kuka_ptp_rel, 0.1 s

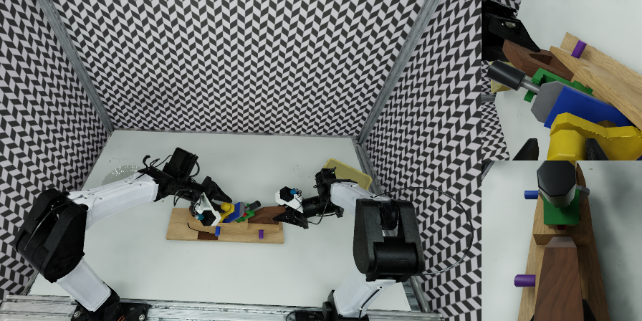R joints 0 98 55 -45 -60 -88, 281 -156 97, 0 86 -50, 100 -1 -1, 22. L joints -30 96 63 -23 44 111, 288 7 139, 0 -81 -58, -43 53 -73, 38. Camera -110 -51 817, 65 2 -76, 4 -100 1

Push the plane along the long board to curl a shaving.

R: GRIP(0.0)
L: PTP_REL {A1 -0.06, A2 -0.04, A3 -0.05, A4 0.07, A5 -0.04, A6 -0.16}
L: GRIP(38.9)
